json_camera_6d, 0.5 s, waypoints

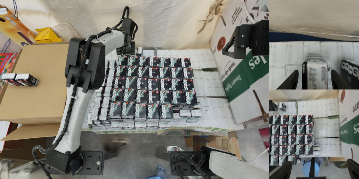R 285 -99 323, 2 -3 100, 100 2 -2, 94. L -47 -231 766, 2 -4 100, 100 0 -2, 56. Camera 642, -1 -43 -90
{"right": {"position": [0.285, -0.099, 0.323], "rotation": [0.020, -0.999, -0.031, 1.000, 0.021, -0.016], "gripper": 0.094}, "left": {"position": [-0.047, -0.231, 0.766], "rotation": [0.000, -0.999, -0.044, 1.000, 0.001, -0.020], "gripper": 0.056}}

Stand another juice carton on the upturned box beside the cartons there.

{"right": {"position": [0.285, -0.099, 0.323], "rotation": [0.022, -0.999, -0.031, 1.000, 0.022, -0.015], "gripper": 0.094}, "left": {"position": [-0.048, -0.232, 0.766], "rotation": [0.001, -0.999, -0.047, 1.000, 0.002, -0.016], "gripper": 0.051}}
